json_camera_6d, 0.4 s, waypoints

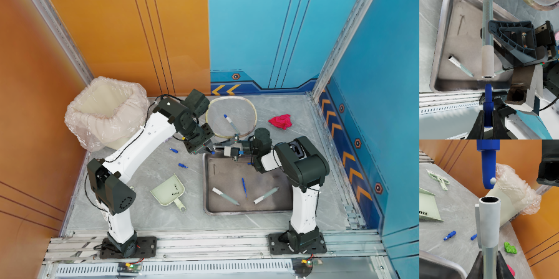R 24 28 890, -100 -3 6, 2 -99 -15, 14. L 5 37 779, 50 51 70, 79 -60 -13, 10. Camera 912, -2 -55 -84
{"right": {"position": [0.024, 0.028, 0.890], "rotation": [-0.064, 0.149, -0.987, 0.023, -0.988, -0.151], "gripper": 0.014}, "left": {"position": [0.005, 0.037, 0.779], "rotation": [-0.356, -0.621, 0.698, 0.790, -0.599, -0.129], "gripper": 0.010}}

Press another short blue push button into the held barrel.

{"right": {"position": [0.024, 0.028, 0.890], "rotation": [-0.065, 0.150, -0.987, 0.022, -0.988, -0.151], "gripper": 0.000}, "left": {"position": [0.004, 0.036, 0.784], "rotation": [-0.358, -0.618, 0.699, 0.788, -0.602, -0.128], "gripper": 0.000}}
